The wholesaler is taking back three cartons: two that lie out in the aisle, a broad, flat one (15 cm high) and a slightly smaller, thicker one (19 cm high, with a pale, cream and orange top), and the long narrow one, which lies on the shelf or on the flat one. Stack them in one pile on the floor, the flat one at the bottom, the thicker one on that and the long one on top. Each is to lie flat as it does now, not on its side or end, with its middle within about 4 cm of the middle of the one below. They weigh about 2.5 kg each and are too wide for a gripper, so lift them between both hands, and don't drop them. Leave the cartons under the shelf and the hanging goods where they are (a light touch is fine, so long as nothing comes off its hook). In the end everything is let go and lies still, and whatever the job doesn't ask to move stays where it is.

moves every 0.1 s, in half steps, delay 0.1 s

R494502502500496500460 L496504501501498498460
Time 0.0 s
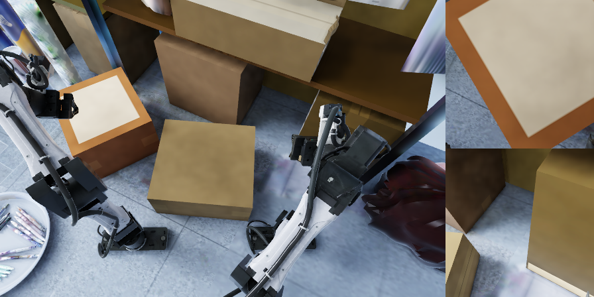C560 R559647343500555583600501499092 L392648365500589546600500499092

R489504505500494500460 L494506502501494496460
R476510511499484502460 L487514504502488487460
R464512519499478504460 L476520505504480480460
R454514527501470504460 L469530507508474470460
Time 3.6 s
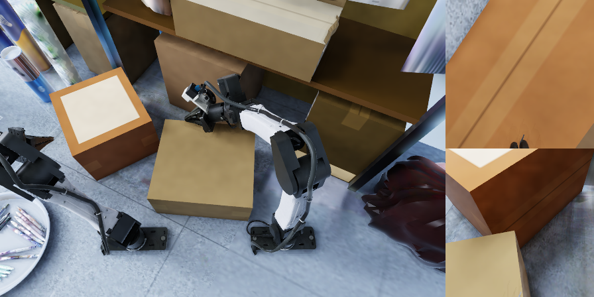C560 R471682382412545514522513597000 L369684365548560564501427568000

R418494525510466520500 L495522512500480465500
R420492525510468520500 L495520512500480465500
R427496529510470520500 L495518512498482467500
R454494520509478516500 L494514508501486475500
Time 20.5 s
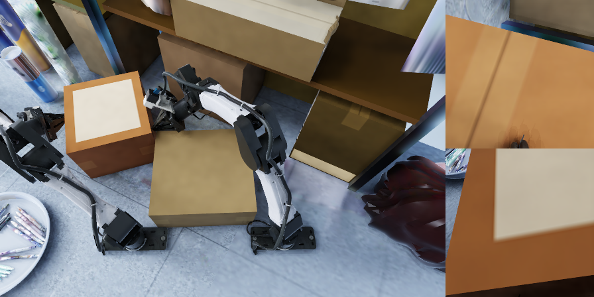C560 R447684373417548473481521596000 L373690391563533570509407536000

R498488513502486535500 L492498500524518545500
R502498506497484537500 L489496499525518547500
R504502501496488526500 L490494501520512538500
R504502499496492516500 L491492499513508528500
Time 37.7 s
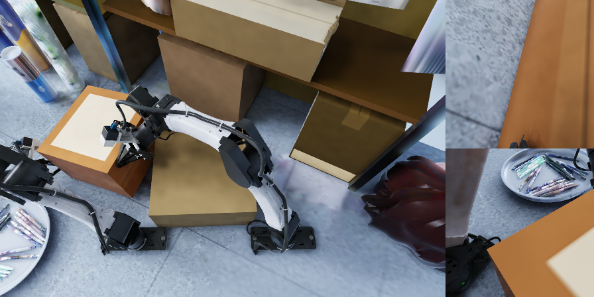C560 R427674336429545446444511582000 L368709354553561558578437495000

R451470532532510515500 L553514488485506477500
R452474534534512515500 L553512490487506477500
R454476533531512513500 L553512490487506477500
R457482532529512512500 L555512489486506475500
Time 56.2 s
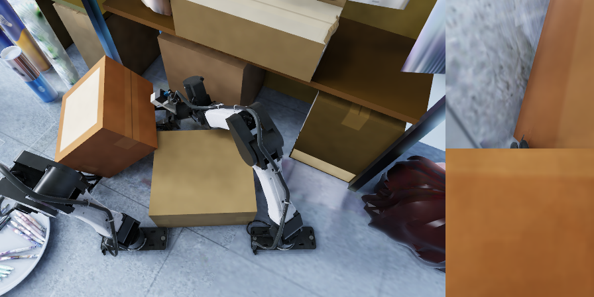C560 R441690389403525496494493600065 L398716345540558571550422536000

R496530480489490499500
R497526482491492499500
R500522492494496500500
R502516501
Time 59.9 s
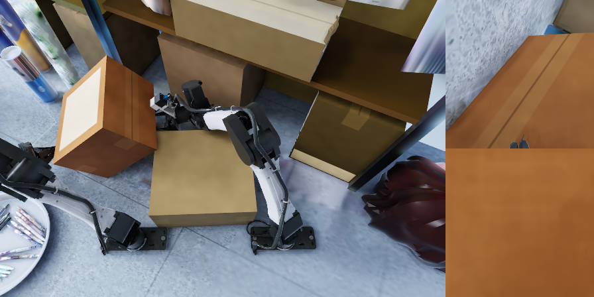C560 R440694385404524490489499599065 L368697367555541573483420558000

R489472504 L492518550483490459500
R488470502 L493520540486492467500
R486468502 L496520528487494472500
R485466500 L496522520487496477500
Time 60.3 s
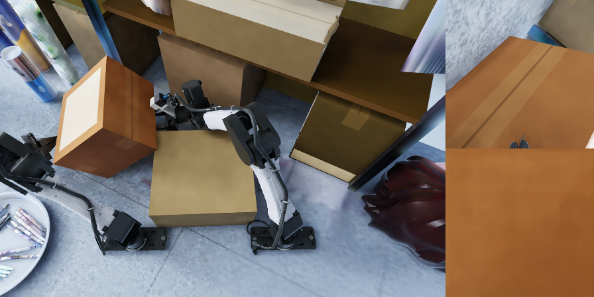C560 R440694386404525490490500599065 L369696376559533574468425558000

R485466500 L496524516488500483500
R487466500 L498526513488500487500
R487466500 L496528507489502491500
R487464500 L495528506489502491500
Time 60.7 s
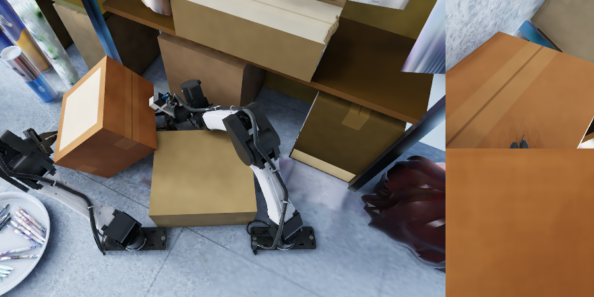C560 R440694386404525490490500599065 L369694380561527574460430559000

R485460500 L495530506489502493500
R485460500 L496534501488502495500
R485458500 L497534497489502497500
R485458500 L496534493489502499500
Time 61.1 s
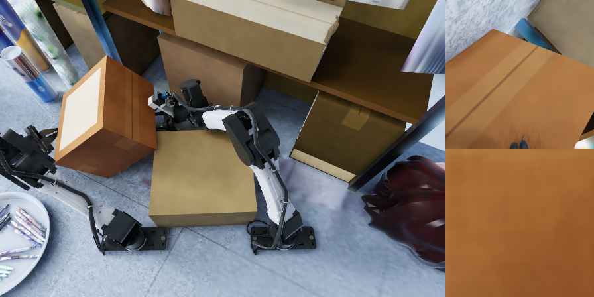C560 R439693386404525490490501599065 L370693382562526574458431559000

R487460500 L493536492489502499500
R487460500 L493536492490502501500
R489460499 L493536492490504501500
R489460499505498503500 L495532489490504501500
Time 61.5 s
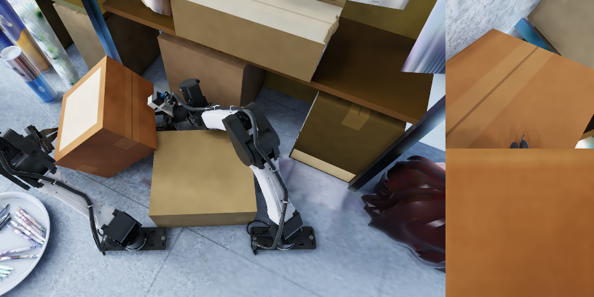C560 R439693386404525490490501599065 L370694382562525574457432559000

R489460499505498503500 L497526490492504502500
R487460500507498504500 L500514494495502504500
R489460499508498506500 L499504496
R490462501508500506500 L501500496
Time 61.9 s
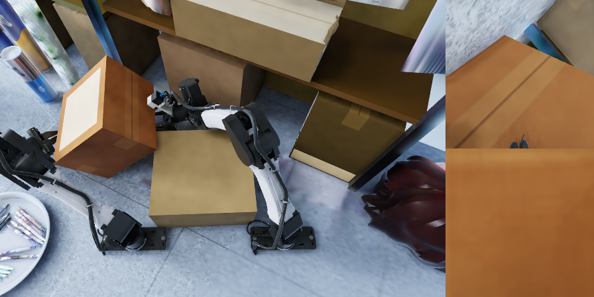C560 R438693386404526489490503599065 L369698382563529572459433562000

R492464500508500506500 L501498496
R492466500508500506500 L501496498
R492468500507500504500 L501496498
R494470500506500505500 L501496498
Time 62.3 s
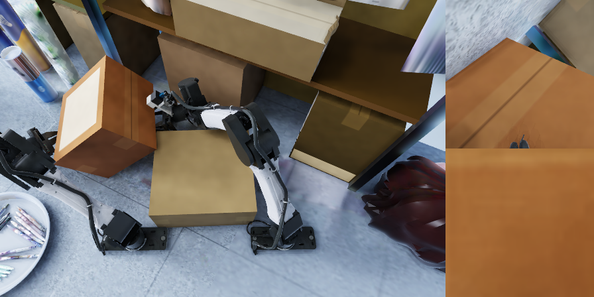C560 R438692386404526490490502599065 L369698382563529572459434563000

R496472501506500505500 L501496498
R500478500 L501496498
R502482501 L501496498
R504486501 L499496498
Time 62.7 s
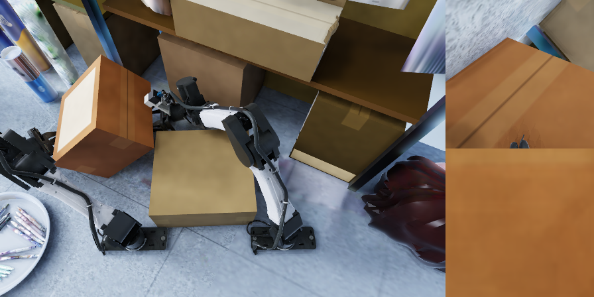C560 R437690386404526491491500600065 L369698381563529572459434563000

R504488501 L499494498
R504490501 L500494500
R504494499 L500494500
R504496499 L499492502
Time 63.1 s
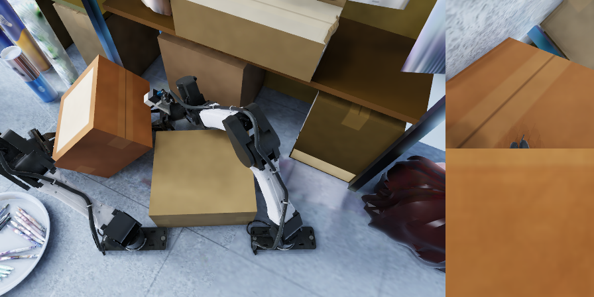C560 R437689386404525491491499600065 L370699381563529572458435563000

R504500499 L499492502
R504502499 L499492502
R503504497 L499494502
R503506495 L498496501
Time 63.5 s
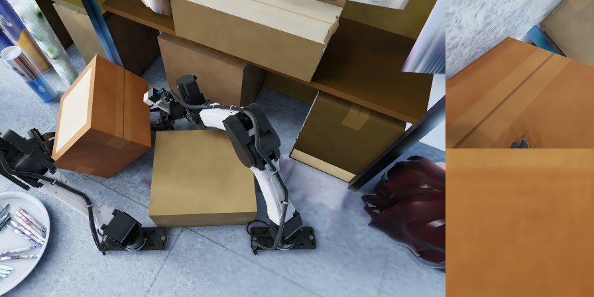C560 R437688386404525491490499599065 L370698381563529572458434563000

R501506496
R501508498
R502508499
R502508499
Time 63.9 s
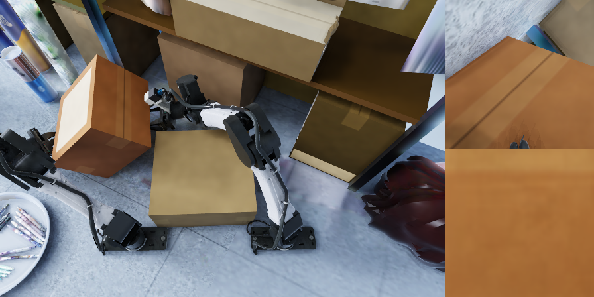C560 R437688386403524490490499599065 L370698381563529572458434563000

R502508499 L500496500
R501508498 L502492499
R500508500 L504486499
R502508499 L506482498
R500506500 L507484496
R500506500 L507488496
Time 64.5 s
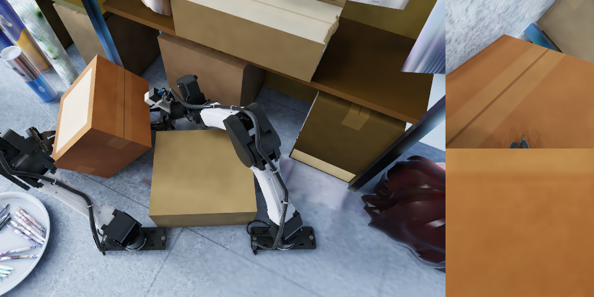C560 R437688386403524490490499599065 L369696381562530572460433562000

R499502498 L508490498
R497498497500498500500 L508490500500500494500
R494488495502498501500 L509482503502498493500
R491478492506496505500 L509474510506498494500
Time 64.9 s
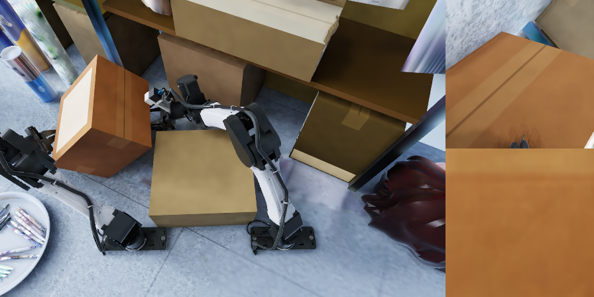C560 R437688386403524490490499599065 L370695381562529573459433562000

R488468489506494506500 L510468514509498495500
R487458485509494508500 L511460515511498495500
R485456486509492508500 L511456515511496495500
R485452484509492510500 L509454516513496494500
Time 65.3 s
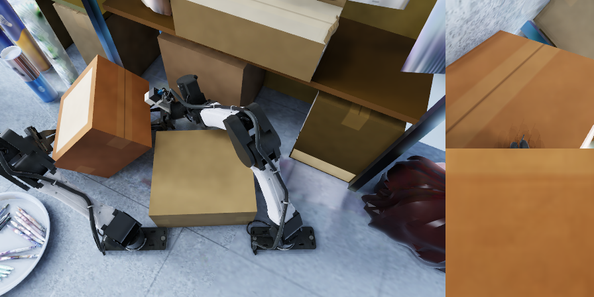C560 R437688386403524490490499599065 L369694381562528573458433561000

R485452484509492510500 L512456517511498495500
R485452484509492510500 L512456517511498496500
R485452484509492510500 L512458517511498496500
R485452484509492510500 L512458517511498496500
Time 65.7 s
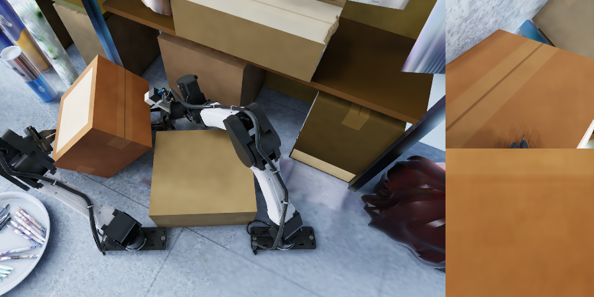C560 R437688386404524490490499599065 L369694381562528573457434561000

R485452484509492510500 L512458517511498496500
R485452484509492510500 L512458517511498496500
R485454486509492508500 L509460516511498496500
R485454486509492508500 L509460516511498496500
R484448482511490509500 L512454519514498498500
R478442477512488511500 L511450524514498498500
R474434470512486513500 L516440526517498495500
R470426463513484515500 L520428531519496494500
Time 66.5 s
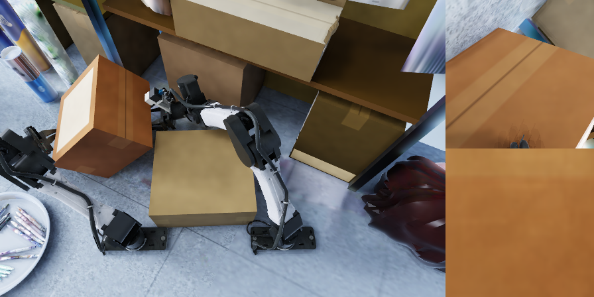C560 R437688386404525490490499599065 L370694381562527574457433561000

R469422459514482517500 L523424535521496494500
R468418456514480517500 L524418537523496493500
R468418456514480517500 L523418535521496494500
R470416457514482517500 L525416534520496492500
R472412456514482519500 L526412532520496492500
R473410454512482519500 L528410531520496492500
R477406453510480520500 L532408528520496492500
R480406450508480519500 L535410525518496490500
R482406447508482519500 L538414522517496488500
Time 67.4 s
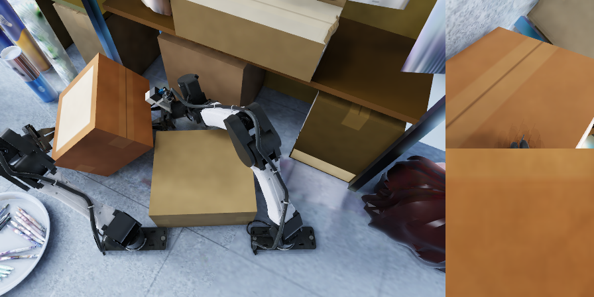C560 R438687386403523490489498599065 L370690381561527574458432559000

R483402445508482519500 L536416520517496486500
R481400445506482519500 L536418520515496487500
R479398446506482519500 L534418521515496487500
R477402444508482519500 L532422522515496487500
